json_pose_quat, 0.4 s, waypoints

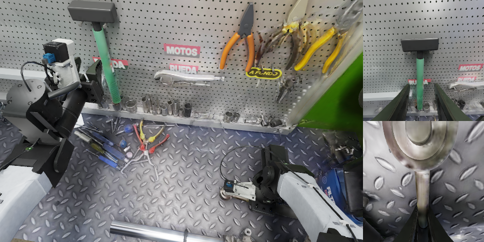R 311 -235 15, -2 0 -100, 99 -13 -2, 16. L 482 247 378, 100 1 2, 1 -100 -5, 48. Camera 131 -21 724, 54 7 -84, 13 -99 0
{"right": {"position": [0.311, -0.235, 0.015], "rotation": [0.004, -0.753, -0.658, 0.007], "gripper": 0.016}, "left": {"position": [0.482, 0.247, 0.378], "rotation": [0.019, -0.700, 0.015, -0.714], "gripper": 0.048}}

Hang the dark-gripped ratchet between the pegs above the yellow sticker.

{"right": {"position": [0.311, -0.235, 0.039], "rotation": [0.003, -0.754, -0.656, 0.004], "gripper": 0.000}, "left": {"rotation": [0.020, -0.700, 0.015, -0.714]}}
